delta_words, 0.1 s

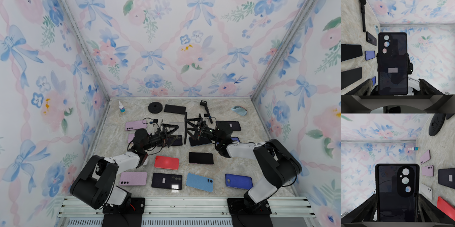R 87 672 461, -91 0 41, -1 100 0, 76. L 27 662 412, 92 -1 40, -1 -100 -2, 91. Camera 885, 0 78 63, 100 0 0

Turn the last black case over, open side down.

R right 0 tipaway 0 close 41 L right 15 down 9 away 8 tipnear 1 ccw 2 tipleft 1 open 1
